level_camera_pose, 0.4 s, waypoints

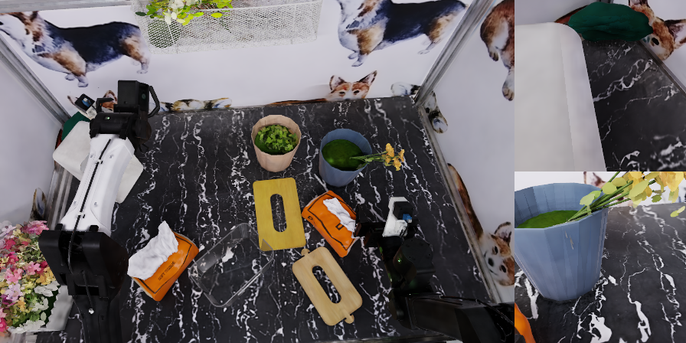R 289 750 288, -5 25 97, 100 4 4, 93. L -372 670 458, -62 68 40, 50 -5 86, 18. Camera 843, -1 88 47, 100 2 0
R572687322495525597600504504093 L407668365438568540550495586018

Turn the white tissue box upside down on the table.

L406670361436570533547501588019
